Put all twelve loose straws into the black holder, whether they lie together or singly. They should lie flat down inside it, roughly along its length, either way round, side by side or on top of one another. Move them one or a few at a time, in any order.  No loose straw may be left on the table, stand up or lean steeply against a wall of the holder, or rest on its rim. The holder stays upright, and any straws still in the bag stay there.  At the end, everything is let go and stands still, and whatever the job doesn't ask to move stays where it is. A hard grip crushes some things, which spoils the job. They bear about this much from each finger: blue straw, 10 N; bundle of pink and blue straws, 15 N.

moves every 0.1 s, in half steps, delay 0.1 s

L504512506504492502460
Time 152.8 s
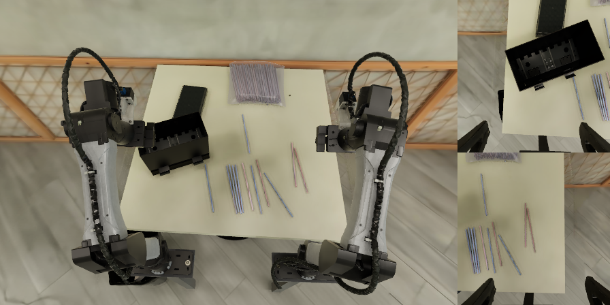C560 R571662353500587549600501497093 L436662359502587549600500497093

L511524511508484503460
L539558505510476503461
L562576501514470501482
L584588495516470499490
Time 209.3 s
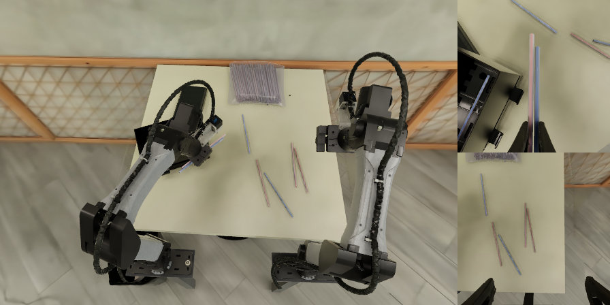C560 R571662353501587549600501497093 L477691367528588539568510427012

L399446585539584505500
L404478580532572503500
L414490577532560503500
L441484561528542502500
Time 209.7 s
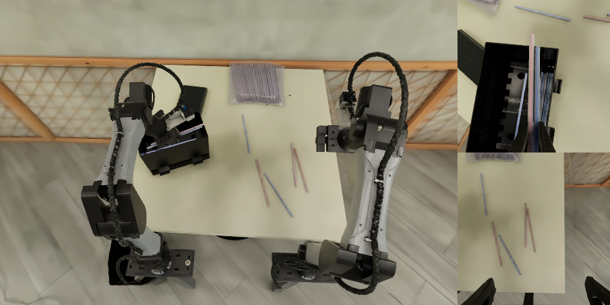C560 R571662353501587549600501497093 L456690381539585534544515411012

L460476548524526502500
L487460531524518500500
L500454520522512500500
L503454514520508500500
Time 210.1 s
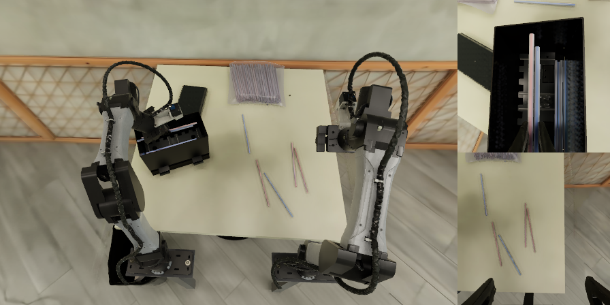C560 R571662353501587549600501497093 L448694386544584531533517407012

L503454514518506500500
L501454516518504500500
L501454516518502500500
L501460514516502501500
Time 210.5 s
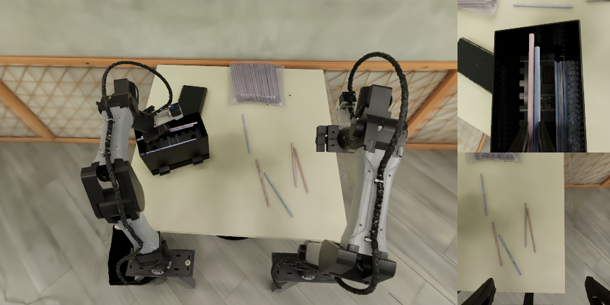C560 R571662353501587549600501497093 L449693386545584532531519407012

L501472508512500501500
L501476506510500501500
L500480504508500501500
L500486502506500501500
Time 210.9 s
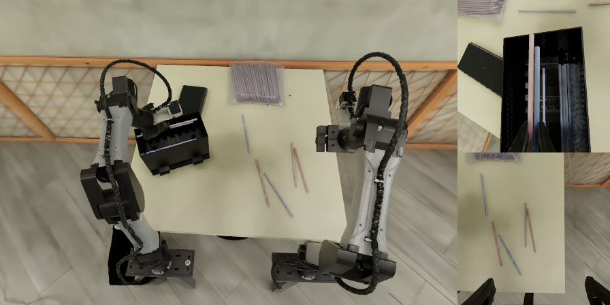C560 R571662353501587549600501497093 L449690388545582535531523408012

L500492502
hold
hold
hold
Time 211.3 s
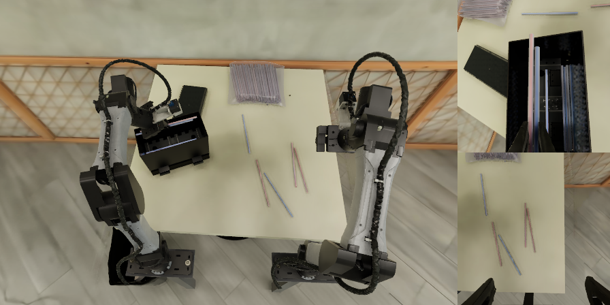C560 R571662353501587549600501497093 L449688388545581537531525408012

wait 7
L500524502494500497500
L500546502488500495500
L500582502477500492500
L500618502467502489500
L502628496463500487500
L501620490465500487500
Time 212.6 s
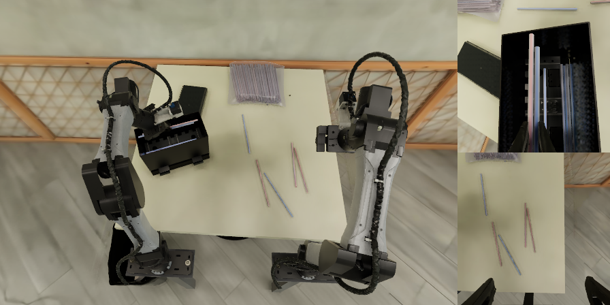C560 R571662353501587549600501497093 L449697389547583531531518406012

L501590486473500490500
L503572486479500490500
L503564486481500492500
L503562484479500492500
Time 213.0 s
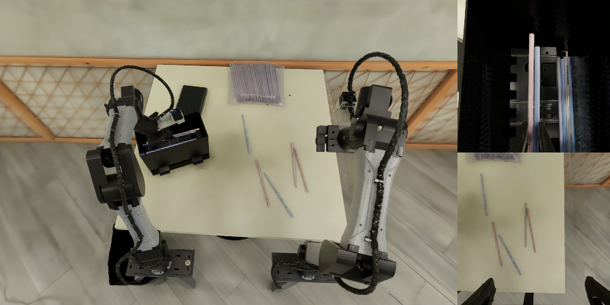C560 R571662353501587549600501497093 L449708389549584522531507405012

L503552484481500492512
L503542484483500493512
L503530484488498495507
L503526484490498495500
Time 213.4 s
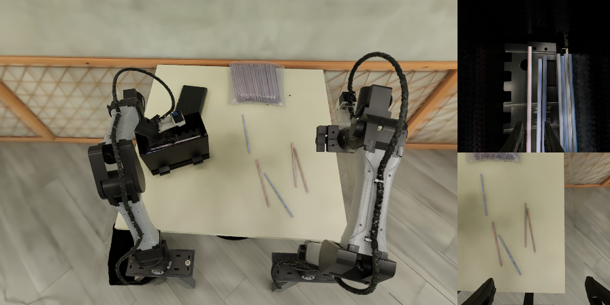C560 R571662353501587549600501497093 L449712389550584519531503405023

L503526484490498495500
L503526484490500495500
L501522486490500495500
L501516490492500497500
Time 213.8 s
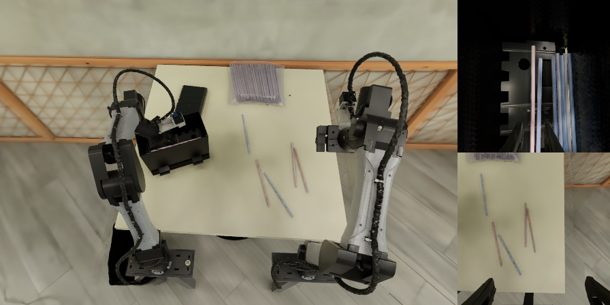C560 R571662353501587549600501497093 L449713389551584518531502405023

L499516490492500499500
L499516490492500499500
L499512492494500501500
L500498496
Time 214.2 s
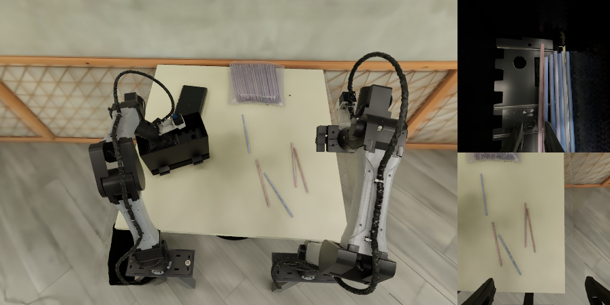C560 R571662353501587549600501497093 L449716388552584515531498405023

L500488500
L500488502
L500488502
L500488502
L500488502
L498488502
L498490502
L498490502
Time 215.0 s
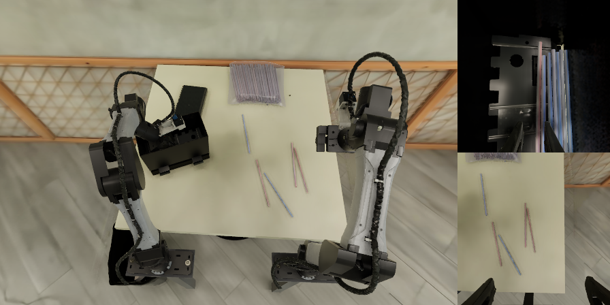C560 R571662353501587549600501497093 L449716387553584514531497405023

L498494502
hold
hold
hold
